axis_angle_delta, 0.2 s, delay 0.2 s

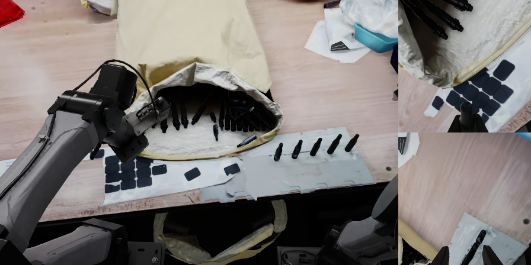R 303 -391 176, 49 -3 -87, -75 -52 -40, 36. L 232 203 128, 35 3 -94, -71 -65 -28, 14. Camera -119 -2 717, 54 8 -84, 4 -100 -6

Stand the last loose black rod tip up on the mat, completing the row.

right position: 0.9 -0.5 2.0; rotation: -0.72 -0.66 0.20 9.0; gripper: 3.6
left position: 2.5 -13.9 2.1; rotation: -0.71 -0.63 0.32 28.2; gripper: 0.0
